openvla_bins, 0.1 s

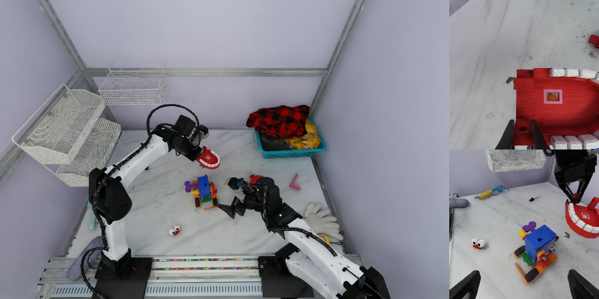R 0 169 730, -85 -10 52, 41 -73 54, 91. L -123 20 869, 30 28 91, 76 51 -40, 16. Camera 883, 1 -62 -79

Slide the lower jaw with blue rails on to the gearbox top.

126 127 124 125 135 134 255 128 132 117 129 134 134 0
